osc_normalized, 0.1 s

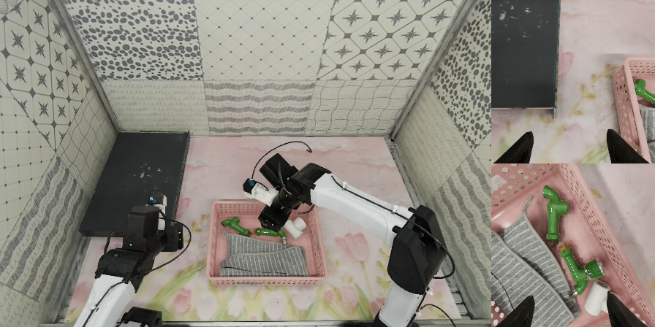R 296 -18 135, 15 26 -95, 86 -51 0, 69. L 249 274 147, 68 -7 -73, -1 -100 8, 70. Camera -117 65 886, 63 -1 -78, -1 -100 1

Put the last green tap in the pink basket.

[-0.002, -0.002, -0.004, 0.000, 0.000, 0.000, -0.55, 0.000, 0.000, 0.000, 0.000, 0.000, 0.000, -0.57]
